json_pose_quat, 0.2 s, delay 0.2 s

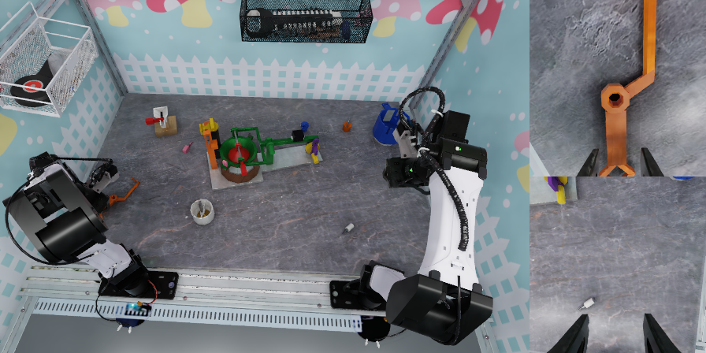R 238 -336 230, 48 8 -87, 15 -99 0, 43. L 211 465 40, 28 0 -96, -41 -90 -12, 31. Camera -198 -32 845, 56 2 -83, 5 -100 1
{"right": {"position": [0.238, -0.336, 0.230], "rotation": [0.021, -0.965, -0.070, -0.253], "gripper": 0.043}, "left": {"position": [0.211, 0.465, 0.040], "rotation": [0.032, -0.966, 0.217, -0.138], "gripper": 0.031}}

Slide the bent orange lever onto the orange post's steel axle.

{"right": {"gripper": 0.044}, "left": {"position": [0.213, 0.468, 0.022], "rotation": [0.041, -0.968, 0.211, -0.129], "gripper": 0.032}}
